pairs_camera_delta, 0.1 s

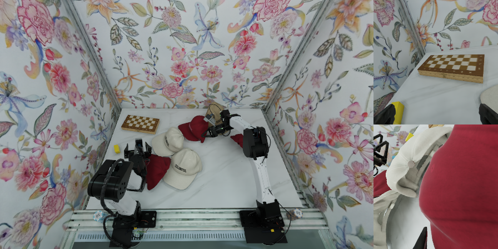R 109 68 1017, -90 36 25, 23 -10 97, 25. L -282 115 884, -31 -67 68, 92 -4 38, 94. Camera 877, 0 -64 -77

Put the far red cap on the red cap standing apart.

R: position x=-5 y=-12 z=-14 rotation rx=+2.5 ry=+1.9 rz=-0.3 grip=-25 | L: position x=+0 y=+0 z=+0
